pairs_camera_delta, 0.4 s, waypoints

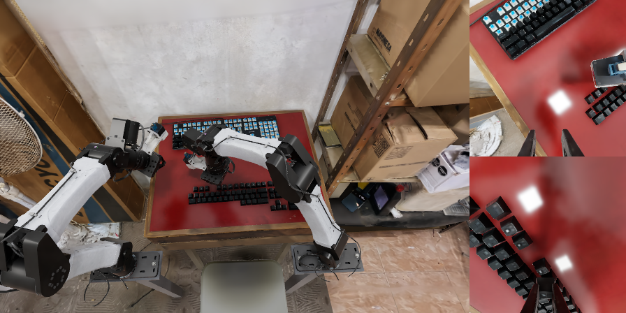R -59 83 906, 1 53 85, 41 -77 48, 14. L -242 16 834, 29 7 95, 85 44 -29, 26. Camera 853, -1 -54 -84

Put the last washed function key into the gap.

R: position x=-20 y=+6 z=-2 rotation rx=+1.5 ry=-17.5 rz=-23.3 grip=-4 | L: position x=+0 y=+0 z=+0 rotation rx=+0.0 ry=+0.1 rz=+0.1 grip=+1
